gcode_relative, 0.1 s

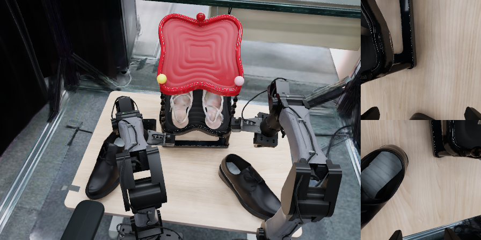R 305 -129 193, 29 17 -94, 96 -4 29, 46. L 293 224 124, 45 -28 -84, -88 -3 -47, 92. Camera -366 54 974, 68 7 -73, 13 -99 1

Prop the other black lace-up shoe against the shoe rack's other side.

T1 G91 G1 X0.4 Y2.8 Z-3.2 A-0.5 B-0.1 C2.2 S45.3
T2 G91 G1 X6.7 Y12.6 Z4.7 A0.5 B1.1 C1.5 S92.0
